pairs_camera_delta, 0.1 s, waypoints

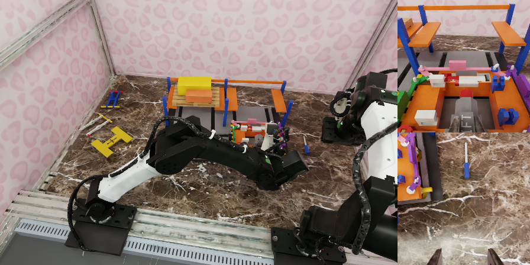R 386 21 711, 7 31 95, 99 11 -11, 42. L 217 30 839, 6 -55 83, 100 5 -4, 14. Camera 746, 0 -67 -74

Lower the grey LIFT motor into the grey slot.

R: position x=+0 y=+0 z=+0 rotation rx=+0.0 ry=-0.1 rz=+0.0 grip=+2 | L: position x=+0 y=+3 z=+3 rotation rx=-0.6 ry=-0.3 rz=+0.4 grip=-14
